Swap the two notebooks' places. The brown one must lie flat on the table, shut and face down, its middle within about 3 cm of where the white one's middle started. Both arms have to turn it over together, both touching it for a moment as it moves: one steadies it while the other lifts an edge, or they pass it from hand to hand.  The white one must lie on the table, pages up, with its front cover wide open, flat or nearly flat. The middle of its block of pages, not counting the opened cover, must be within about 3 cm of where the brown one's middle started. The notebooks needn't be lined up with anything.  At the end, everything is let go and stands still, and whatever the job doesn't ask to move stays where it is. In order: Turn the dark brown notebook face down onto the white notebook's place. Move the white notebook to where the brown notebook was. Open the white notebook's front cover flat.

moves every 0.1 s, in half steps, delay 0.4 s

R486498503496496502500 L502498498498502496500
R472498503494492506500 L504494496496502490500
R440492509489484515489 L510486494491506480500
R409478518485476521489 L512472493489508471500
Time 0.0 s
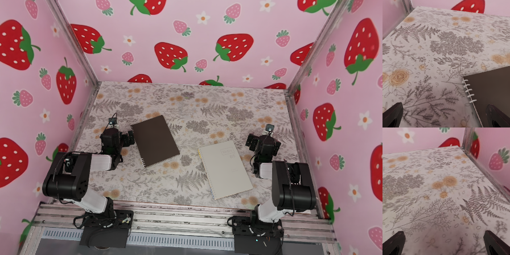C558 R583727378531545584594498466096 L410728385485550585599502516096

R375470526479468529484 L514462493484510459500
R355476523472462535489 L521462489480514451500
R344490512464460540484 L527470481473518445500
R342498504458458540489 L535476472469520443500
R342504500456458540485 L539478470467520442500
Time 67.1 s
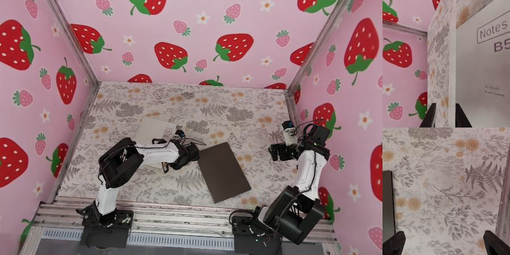C558 R591709353487583555598502521096 L454718368442541571549587489020

L461470520476514425500
L461478518476516423500
L463484518478520421500
L465490520480522419500
L469494520482524419500
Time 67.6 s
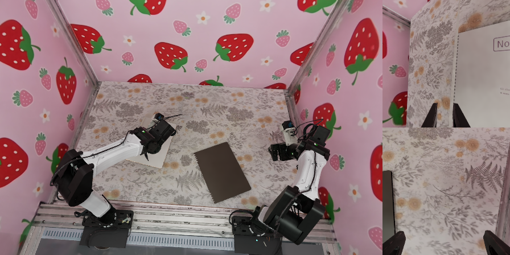C558 R591709353487583555598502521096 L442707371461566564579560487019

L473498523486526417500
L475492527490526414500
L477494531494526418500
L480502533496526420500
L483518529501528438519
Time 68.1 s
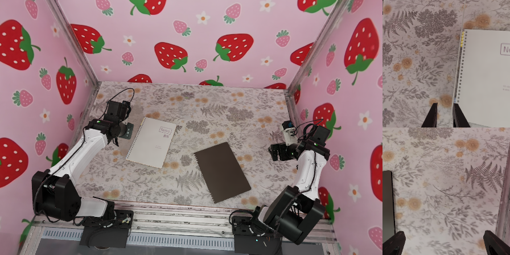C558 R591709353487583555598502521096 L421705375492585553598517488019

L481524529506526454519
L481532529511524469527
L475538531513520479518
L478544533515516487525
L480550535518514491516
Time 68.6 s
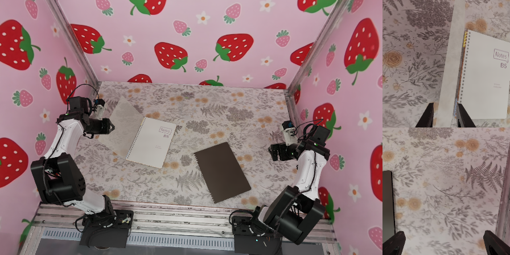C558 R591709353487583555598502521096 L404712379529585544596473488037

L488552533518514491520
L493556528516512491513
L487548529516510491512
L481538529516510491506
L471524531516510491500
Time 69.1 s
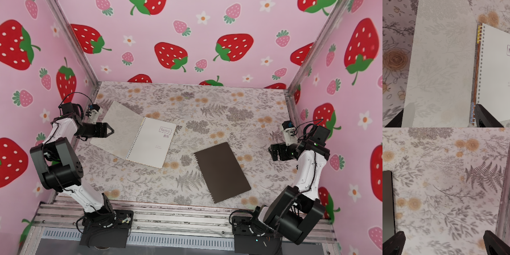C558 R591709353487583555598502521096 L397723381535584542594468485072

L466512534516510491500
L474484537518508493500
L488462533518510493500
L511432521514510491500
L525412515510508490500
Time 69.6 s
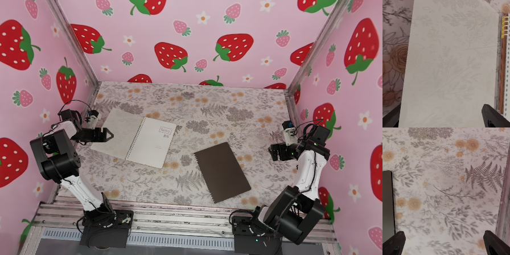C558 R591709353487583555598502521096 L390735382537584541593467485087

L542388506510508490500
L558368501512506489500
L560378499510506490500
L558402499508506490500
L542442500503504488500
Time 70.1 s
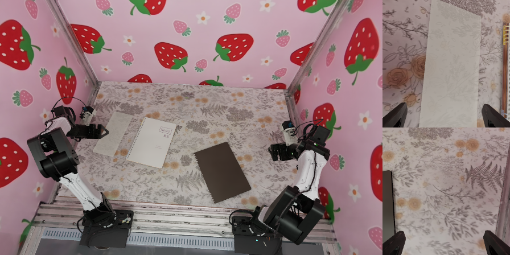C558 R591709353487583555598502521096 L386729385536583543593468483087

L530468501503502488500
L522476505506502490500
L521476511508504492500
L521474511510504492500
L521474513510504492500
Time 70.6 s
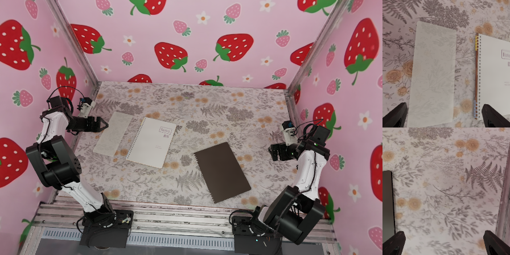C558 R591709353487583555598502521096 L391713383537582543593468481087

L519474513510504492500
L519474513510504492500
L521474513510506492500
L519474513510506494500
L519474515510506494500
L519474515512504493500
L519474515512504493500
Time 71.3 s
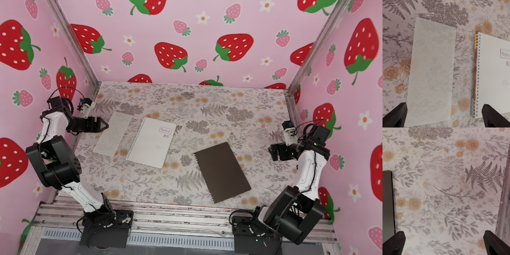C558 R591709353487583555598502521096 L392714383537582543593467482087

L519474515512504493500
L519474515512506493500
L519474515512506493500
L519474517512506493500
L519474515512504493500
L519474515512504493500
L519474515512504493500
L519474515512506493500
L519474515512506493500
L517474515512506493500
L515476515512504493500
L515476515512504493500
L515476515510504494500
L515476515510504496500
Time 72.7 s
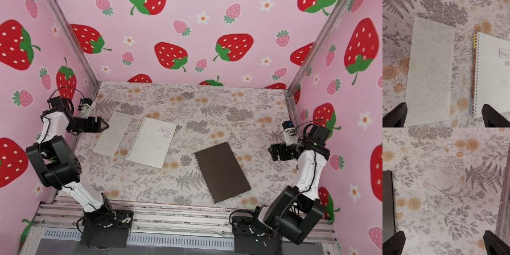C558 R591709353487583555598502521096 L392713382538582542593467482087

L513476515512504495500
L513476515510504496500
L513476515510504496500
L513476515512504495500
L513476515512504495500
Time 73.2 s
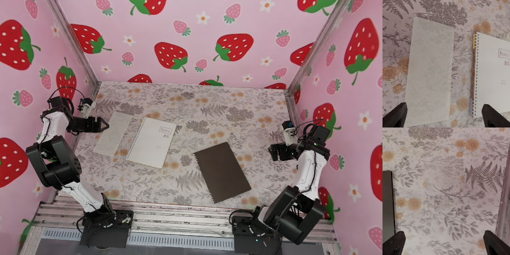C558 R591709353487583555598502521096 L392713383538582542593467482087

L513476513512504495500
L513476515510504496500
L513476515510504496500
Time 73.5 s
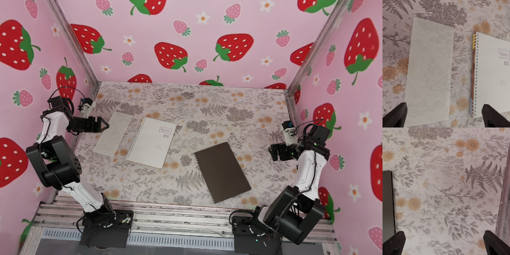C558 R591709353487583555598502521096 L393713383538582543593467482087

done
